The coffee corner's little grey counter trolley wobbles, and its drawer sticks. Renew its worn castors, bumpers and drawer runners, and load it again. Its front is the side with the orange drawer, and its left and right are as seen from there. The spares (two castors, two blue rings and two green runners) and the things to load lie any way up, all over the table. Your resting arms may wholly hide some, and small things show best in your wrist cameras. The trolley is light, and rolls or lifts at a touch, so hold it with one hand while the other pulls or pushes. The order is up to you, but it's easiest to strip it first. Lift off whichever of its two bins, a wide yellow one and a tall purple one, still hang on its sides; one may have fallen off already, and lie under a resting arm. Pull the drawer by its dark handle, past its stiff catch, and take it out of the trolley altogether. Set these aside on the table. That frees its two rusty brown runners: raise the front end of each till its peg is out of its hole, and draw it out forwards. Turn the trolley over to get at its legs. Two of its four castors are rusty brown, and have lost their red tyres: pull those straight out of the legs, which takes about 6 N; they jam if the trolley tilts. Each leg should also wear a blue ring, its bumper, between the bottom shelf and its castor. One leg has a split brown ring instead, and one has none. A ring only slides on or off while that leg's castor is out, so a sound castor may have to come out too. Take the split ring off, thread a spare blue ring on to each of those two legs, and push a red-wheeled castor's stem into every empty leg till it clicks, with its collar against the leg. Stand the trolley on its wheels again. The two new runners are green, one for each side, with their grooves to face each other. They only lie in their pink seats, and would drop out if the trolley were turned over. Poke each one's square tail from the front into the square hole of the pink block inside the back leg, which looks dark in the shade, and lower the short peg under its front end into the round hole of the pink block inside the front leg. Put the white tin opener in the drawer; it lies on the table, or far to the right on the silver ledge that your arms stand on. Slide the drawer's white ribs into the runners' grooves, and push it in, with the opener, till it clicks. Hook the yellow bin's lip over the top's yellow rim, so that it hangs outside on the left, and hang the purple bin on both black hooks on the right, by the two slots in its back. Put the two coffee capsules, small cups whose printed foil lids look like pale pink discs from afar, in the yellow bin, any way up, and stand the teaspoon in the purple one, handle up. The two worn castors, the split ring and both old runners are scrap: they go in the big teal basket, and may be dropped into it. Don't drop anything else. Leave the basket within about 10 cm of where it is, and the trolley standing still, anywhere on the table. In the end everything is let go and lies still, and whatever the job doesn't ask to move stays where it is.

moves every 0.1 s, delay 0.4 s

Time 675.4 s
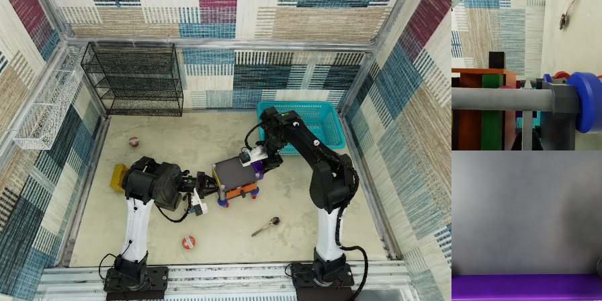C555 R535716385473596491465499594046 L500725368600500495500600498005

R538463466508504474492 L498500504
R538466460508503474492 L498500505
R529484455506501477490 L498500504
R522500453504500480490 L499500502
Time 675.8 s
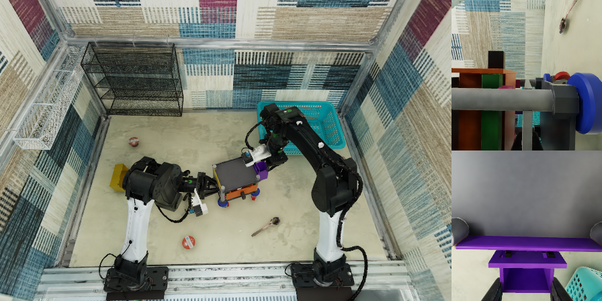C555 R541709382491599496465500594041 L501725367600500493500600498006

R516507458503500484490
R508512464504499490490
R500515469505498495490
R495519471504497499490
